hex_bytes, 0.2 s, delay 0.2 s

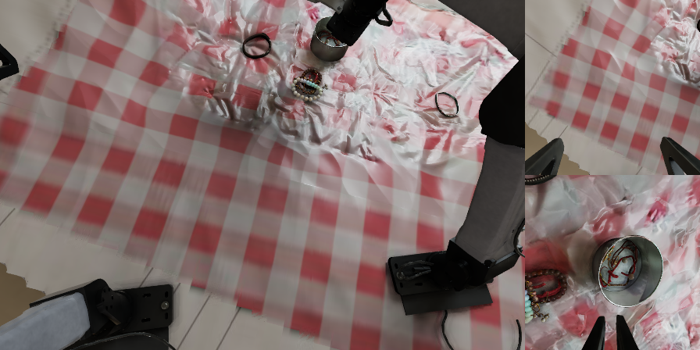R 201 443 495, 0 91 42, 57 -35 75, 12. L -302 237 197, -6 88 48, 99 1 11, 92. Camera 547, 6 94 33, 100 -6 0

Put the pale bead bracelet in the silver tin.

78C66D8918B67F97AFDE2800800800800800800000
